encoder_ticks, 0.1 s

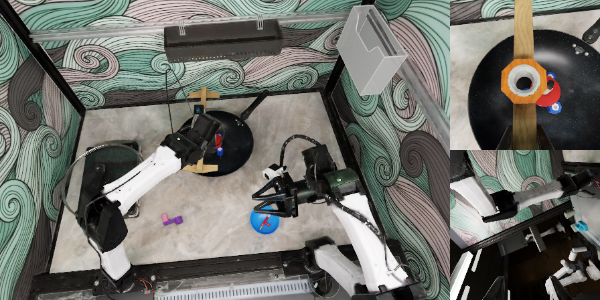R joints 9 55 57 -74 -85 44, 108 -117 329, -13 99 -8, -41 -13 -90, 39. L joints -45 107 94 -41 -27 -29, 398 24 209, 70 -5 -71, -10 -99 -3, 18. Camera -116 -31 968, 52 -2 -86, -9 -100 -3
2155,2675,2692,1210,1075,2543,39,1541,3261,3121,1583,1744,1717,18

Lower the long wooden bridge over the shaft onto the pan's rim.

2155,2675,2692,1210,1075,2543,38,1552,3302,3162,1553,1756,1682,0
